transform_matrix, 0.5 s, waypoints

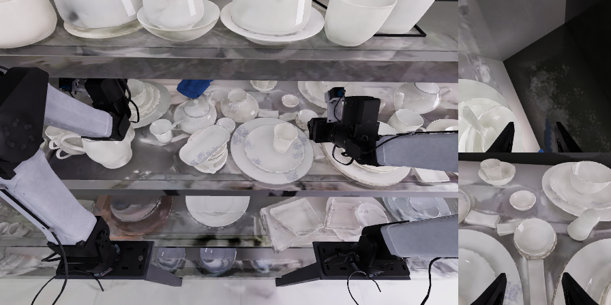R 374 -272 93, 83 4 -56, 6 -100 1, 61. L 473 388 186, 88 48 -5, 28 -43 86, 44. Camera -77 21 566, 58 -1 -81, 0 -100 1
right matrix: 0.559 0.061 0.827 0.374 0.046 -0.998 0.042 -0.272 0.828 0.015 -0.561 0.093; gripper: 0.061
left matrix: -0.393 0.282 0.875 0.473 0.763 -0.432 0.481 0.388 0.514 0.856 -0.046 0.186; gripper: 0.044

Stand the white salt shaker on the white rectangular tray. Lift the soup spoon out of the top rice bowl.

right matrix: 0.568 0.085 0.819 0.434 0.063 -0.996 0.060 -0.292 0.821 0.018 -0.571 0.093; gripper: 0.060
left matrix: -0.376 0.389 0.841 0.483 0.814 -0.294 0.501 0.390 0.442 0.873 -0.206 0.156
